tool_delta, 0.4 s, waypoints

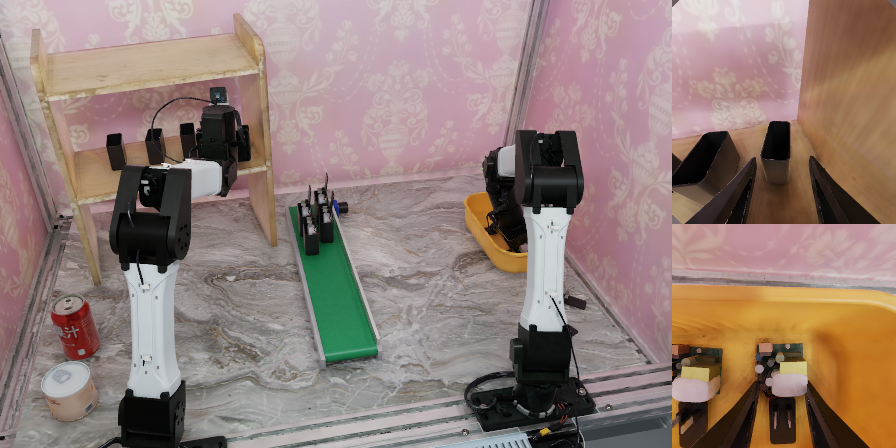R 415 833 1079, 41 91 9, 24 -1 -97, 49. L -230 587 1148, -13 17 98, 99 0 13, 56. Camera 852, 0 58 81, 100 0 0

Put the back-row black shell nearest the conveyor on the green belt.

R506500487500500500494 L495496512502497500501
